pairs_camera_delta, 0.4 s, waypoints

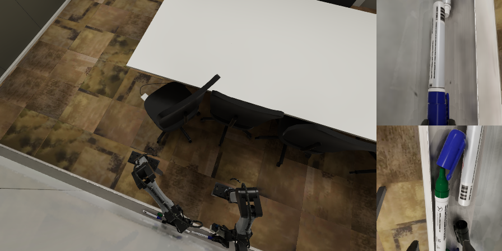R -88 564 1122, -10 56 82, -34 75 -56, 38. L 151 668 1092, -76 42 49, 22 -54 81, 17. Camera 1305, 0 -35 -94

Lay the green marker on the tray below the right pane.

R: position x=+2 y=+7 z=+5 rotation rx=+0.2 ry=-0.3 rz=+0.0 grip=-14 | L: position x=-1 y=+7 z=+8 rotation rx=+0.0 ry=+0.5 rz=-0.1 grip=-17
